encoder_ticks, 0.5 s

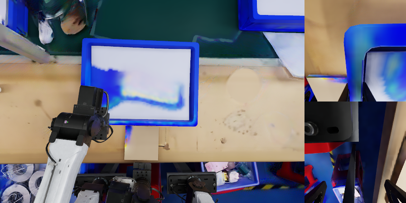R joints 78 83 41 -48 -2 -10, 37 20 25, -3 2 -100, 100 -3 -3, 95. L joints -7 90 66 -68 1 -95, 263 158 101, -2 0 -100, 100 -3 -2, 21. Camera 302 4 723, 6 -4 -100, 0 -100 4
2941,2994,2520,1502,2027,1936,95,1969,3074,2804,1278,2055,962,21

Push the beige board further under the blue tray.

2937,2994,2505,1504,2029,1934,95,1976,3144,2933,1154,2063,970,0
